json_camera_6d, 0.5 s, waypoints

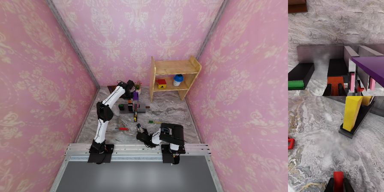R -51 332 864, -46 -17 87, 83 -43 35, 13. L -155 34 923, 0 46 89, 100 -1 0, 10. Camera 898, 0 -62 -79
{"right": {"position": [-0.051, 0.332, 0.864], "rotation": [-0.315, -0.886, -0.341, 0.831, -0.431, 0.351], "gripper": 0.013}, "left": {"position": [-0.155, 0.034, 0.923], "rotation": [-0.012, -0.887, 0.462, 1.000, -0.012, 0.002], "gripper": 0.010}}

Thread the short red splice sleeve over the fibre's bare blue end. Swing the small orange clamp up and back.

{"right": {"position": [-0.051, 0.332, 0.864], "rotation": [-0.315, -0.886, -0.341, 0.831, -0.431, 0.352], "gripper": 0.009}, "left": {"position": [-0.156, 0.035, 0.924], "rotation": [-0.011, -0.885, 0.466, 1.000, -0.010, 0.004], "gripper": 0.028}}
